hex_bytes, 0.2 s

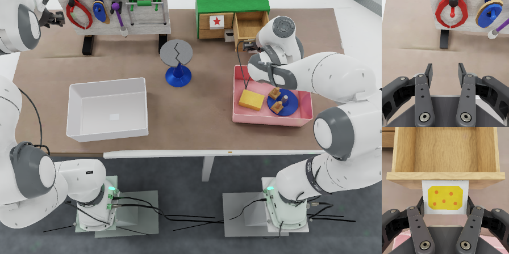R 269 974 764, -4 88 47, 100 1 5, 64. L -497 767 717, -4 87 49, 100 0 8, 44. Camera 1110, -1 92 38, 100 1 0

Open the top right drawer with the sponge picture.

8077FD8008018057F80AD80080080080080080080C
